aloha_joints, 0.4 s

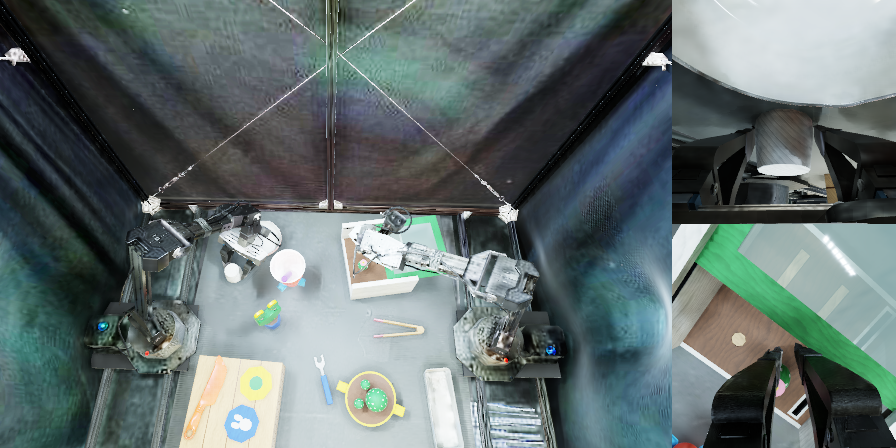R joints -27 14 7 -19 73 111, 234 -138 102, 25 -19 -95, -66 -75 -2, 8. L joints 52 23 18 -5 81 -7, 197 289 15, -49 28 -82, -50 -87 0, 52. Camera -210 -10 1220, 43 -1 -90, 2 -100 2
[0.905, 0.408, 0.318, -0.091, 1.411, -0.125, 0.79, -0.465, 0.245, 0.122, -0.325, 1.276, 1.946, 0.12]

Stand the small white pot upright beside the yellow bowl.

[0.906, 0.347, 0.306, -0.093, 1.476, -0.131, 0.58, -0.450, 0.251, 0.033, -0.307, 1.363, 1.922, 0.12]
